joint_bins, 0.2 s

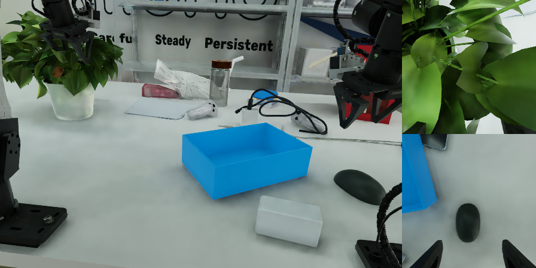R joints 10 66 54 -60 2 -13, 235 -274 137, 29 1 -96, 37 -92 11, 69. L joints 14 104 102 -66 7 31, 417 392 206, 39 -2 -92, -29 -95 -10, 70. Camera -296 -18 281, 93 9 -35, 11 -99 4

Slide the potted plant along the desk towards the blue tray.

128 126 135 131 119 134 169 129 158 154 130 130 144 175
